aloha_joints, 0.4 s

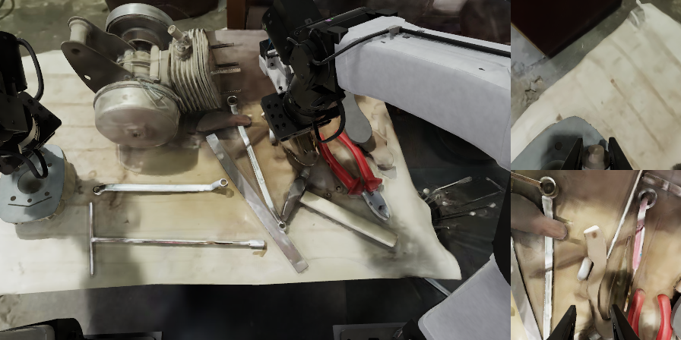R joints 25 102 71 -45 1 2, 344 -74 66, 24 10 -97, 37 -93 0, 35. L joints 9 85 48 -24 -21 -39, 325 348 75, 38 44 -82, 80 -60 5, 26. Camera 22 2 569, 43 -3 -90, -4 -100 2
[0.164, 1.488, 0.837, -0.422, -0.372, -0.681, 0.27, 0.432, 1.774, 1.243, -0.782, 0.017, 0.044, 0.37]

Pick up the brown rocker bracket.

[0.174, 1.523, 0.806, -0.406, -0.399, -0.666, 0.00, 0.435, 1.791, 1.231, -0.819, 0.014, 0.070, 0.37]
